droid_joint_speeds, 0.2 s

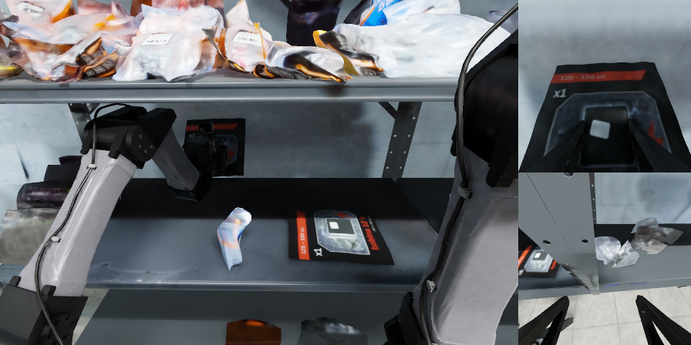R joints -97 88 75 -77 -56 -94, 108 -510 222, 82 -10 -56, -9 -99 5, 92. L joints -14 142 81 64 -16 -1, 624 113 105, 100 1 4, 1 -100 2, 58. Camera -179 -60 434, 89 3 -46, 2 -100 -2

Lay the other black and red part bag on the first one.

[0.00, 0.00, 0.00, 0.00, 0.00, 0.00, 0.00, -0.01, -0.02, -0.04, 0.02, -0.01, 0.00, 0.81]
